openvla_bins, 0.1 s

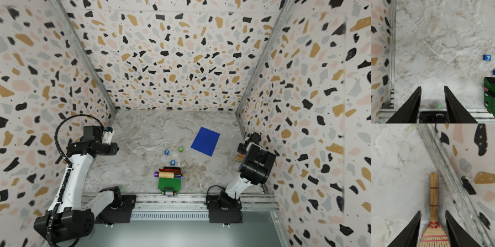R 423 199 957, 18 25 95, 91 33 -26, 45. L -411 145 741, -3 19 98, 100 1 2, 43. Camera 872, 4 -64 -76

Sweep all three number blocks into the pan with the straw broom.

128 128 130 128 128 128 125 128 128 128 128 128 128 119
